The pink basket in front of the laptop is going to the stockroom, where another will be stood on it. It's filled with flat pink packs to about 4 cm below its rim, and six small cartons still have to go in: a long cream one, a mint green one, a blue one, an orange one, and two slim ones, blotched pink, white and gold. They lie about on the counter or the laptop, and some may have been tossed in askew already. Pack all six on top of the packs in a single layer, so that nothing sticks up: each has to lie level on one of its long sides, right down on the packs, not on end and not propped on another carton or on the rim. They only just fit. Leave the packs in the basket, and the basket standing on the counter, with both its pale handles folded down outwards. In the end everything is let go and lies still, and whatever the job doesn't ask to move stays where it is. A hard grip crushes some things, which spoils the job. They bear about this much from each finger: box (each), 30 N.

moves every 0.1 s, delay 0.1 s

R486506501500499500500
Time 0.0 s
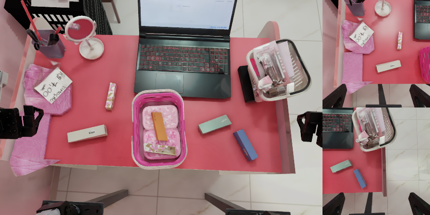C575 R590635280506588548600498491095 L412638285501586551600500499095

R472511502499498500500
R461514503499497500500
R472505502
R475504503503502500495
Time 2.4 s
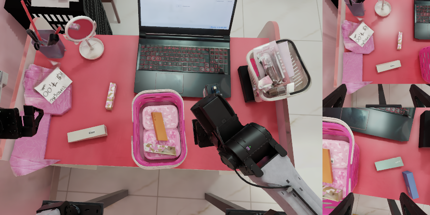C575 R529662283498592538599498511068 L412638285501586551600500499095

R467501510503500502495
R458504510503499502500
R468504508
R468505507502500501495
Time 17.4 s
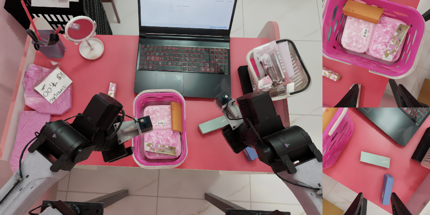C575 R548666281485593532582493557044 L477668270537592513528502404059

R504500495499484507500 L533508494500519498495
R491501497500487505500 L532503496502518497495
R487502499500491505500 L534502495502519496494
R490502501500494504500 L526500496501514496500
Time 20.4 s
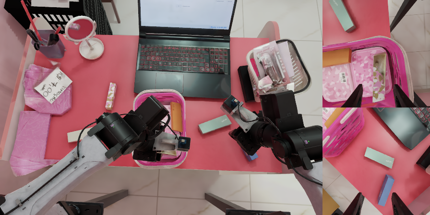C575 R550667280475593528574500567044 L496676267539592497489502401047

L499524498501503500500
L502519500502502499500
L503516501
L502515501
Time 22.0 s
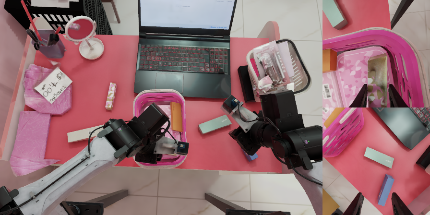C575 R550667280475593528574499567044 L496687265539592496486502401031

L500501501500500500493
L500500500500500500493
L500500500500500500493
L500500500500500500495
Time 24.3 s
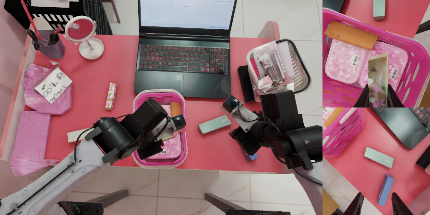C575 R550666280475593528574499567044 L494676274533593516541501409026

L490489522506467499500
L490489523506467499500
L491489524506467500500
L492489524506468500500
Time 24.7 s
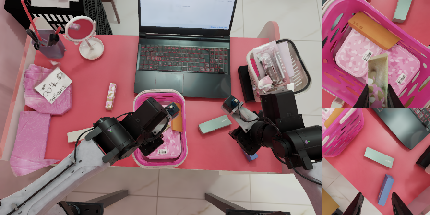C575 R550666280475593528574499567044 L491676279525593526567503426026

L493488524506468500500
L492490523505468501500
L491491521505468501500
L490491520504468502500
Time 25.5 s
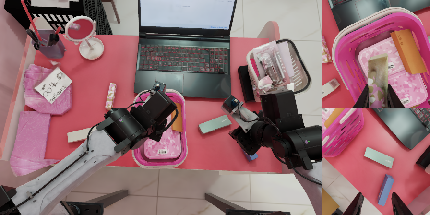C575 R550666280475593528574499567044 L490675289507593536596505471026

L487494514504476503500
L488494513504478503500
L489494514505478503500
L488495514505479504500
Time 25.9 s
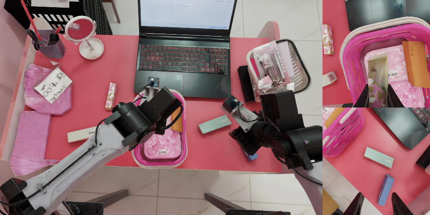C575 R550666280475593528574499567044 L488676292499593537599505489026

L488495512505482504500
L489493510505487504500
L489492507505491504500
L491491507505493503500
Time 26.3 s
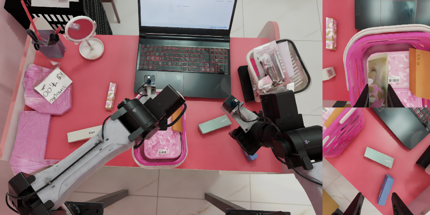C575 R550666280475593528574499567044 L488677293494593536600506500026

L492491507505495503500
L492491507505495503500
L493492506504496503500
L495495505503498503500
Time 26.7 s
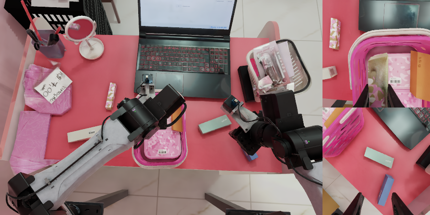C575 R550666280475593528574499567044 L486676294492592538600508504026

L497498503
L498501501
hold
hold
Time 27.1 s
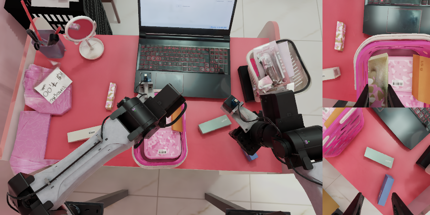C575 R550666280475593528574499567044 L485675295489591540599510505026

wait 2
L500503500
L499506500
L498509501
L498512501
L498510502
L499509503
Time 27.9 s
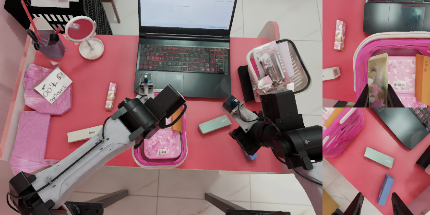C575 R550666280475593528574499567044 L485678295488591539599511505026

L499509503
L499511502
L500511502
L500510502
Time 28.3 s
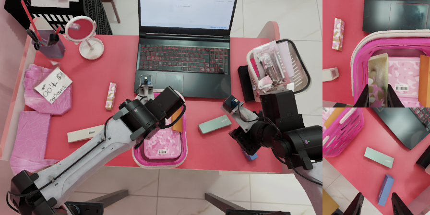C575 R550666280475593528574499567044 L485681295488591539599511505026

L501506502
L500507502
L499507502
L498510502
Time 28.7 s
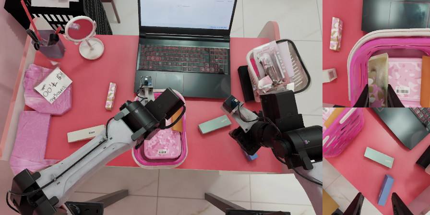C575 R550666280475593528574499567044 L485682295488591539599510505026

L497510502
L498509503
L498509502
L499506502
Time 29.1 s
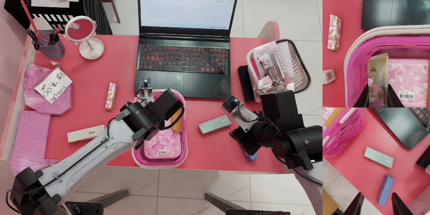C575 R550666280475593528574499567044 L484686295488591539599511506026

L499504504
L499502507
L499502506
L499502504
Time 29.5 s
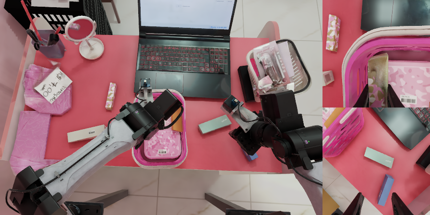C575 R550666280475593528574499567044 L484686296488591539599510506026

L500502502
L500503501
L500503501
L500503501
L500502500
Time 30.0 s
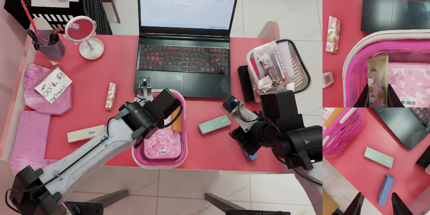C575 R550666280475593528574499567044 L484687297489591540599510505026

hold
hold
hold
hold
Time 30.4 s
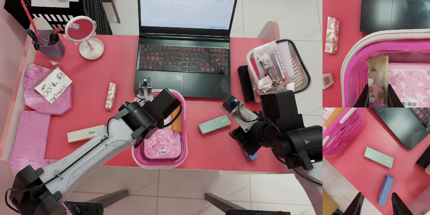C575 R550666280475593528574499567044 L484687297489591540599510504026

hold
R498507503500491500500 L500500499499501499514
R496514505500483499500 L500500499500501499507
R494520508500476500500 L500498499
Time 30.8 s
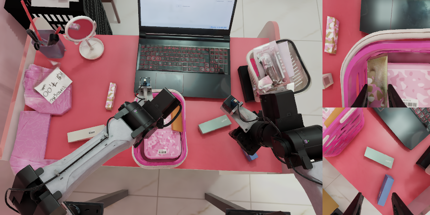C575 R549667280475593527572499569044 L484688297489591539599510504033

R493522510501473501500 L500496499
R493522510502471501505 L502487500
R492522510503470502505 L502480500
R492521509502470502505 L503465500
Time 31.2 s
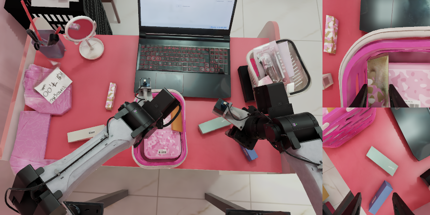C575 R547675283470594517550500587049 L483688296489592539599510504033

R493521509502470502500 L503453500
R495513507502477502500 L502460498
R495510507503480503500 L486476504499501500500
R495508506503481503500 L471491510498503501500
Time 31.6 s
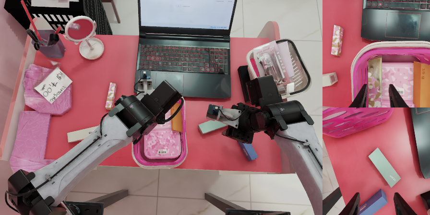C575 R545682285467594509528500596051 L485677298492591541600507504033

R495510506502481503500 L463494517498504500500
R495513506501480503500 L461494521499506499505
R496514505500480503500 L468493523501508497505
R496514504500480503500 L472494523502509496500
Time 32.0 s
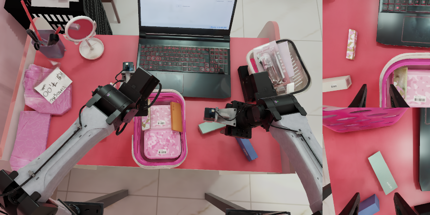C575 R544686288465594504510499599051 L470676305491592538600508504037

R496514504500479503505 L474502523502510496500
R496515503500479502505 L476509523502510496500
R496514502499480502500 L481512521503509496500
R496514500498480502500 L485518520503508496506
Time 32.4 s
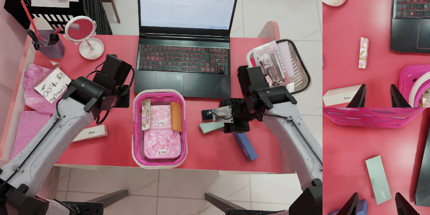C575 R543690291465594500493498600055 L459680310494593537600507499037

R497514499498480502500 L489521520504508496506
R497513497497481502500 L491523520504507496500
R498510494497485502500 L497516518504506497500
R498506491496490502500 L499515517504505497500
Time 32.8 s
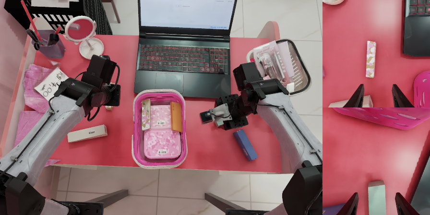C575 R542694294465594495476496597055 L452687314497593537600505495043

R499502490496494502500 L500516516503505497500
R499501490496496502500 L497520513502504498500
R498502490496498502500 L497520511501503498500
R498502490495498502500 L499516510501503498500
